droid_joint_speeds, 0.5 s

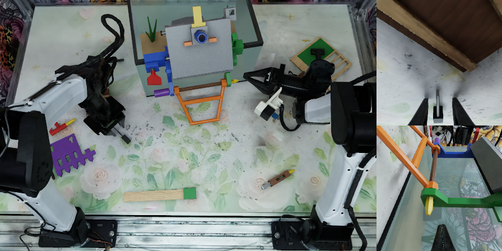R joints -2 129 54 69 -76 -96, 426 -152 89, 26 96 -2, 0 2 100, 0. L joints -8 108 67 -57 12 -55, 290 229 17, -15 -19 -97, 74 -67 2, 32. Camera -1 3 844, 34 2 -94, 1 -100 -2

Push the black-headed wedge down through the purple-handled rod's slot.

[0.00, 0.00, 0.00, 0.00, 0.00, 0.00, 1.00, 0.00, 0.00, 0.00, 0.00, 0.00, -0.01, 0.71]
